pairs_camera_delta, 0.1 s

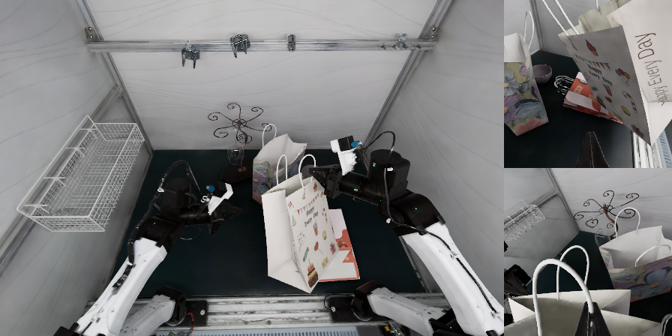R 173 9 629, -71 -28 65, 70 -24 67, 3. L -41 128 665, 93 0 38, 28 66 -70, 0. Camera 890, 1 -65 -76

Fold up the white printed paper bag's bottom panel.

R: position x=+18 y=+11 z=+21 rotation rx=-6.2 ry=+6.8 rz=-1.2 grip=-3 | L: position x=+19 y=+27 z=+13 rotation rx=-2.0 ry=-6.7 rz=+0.4 grip=+1
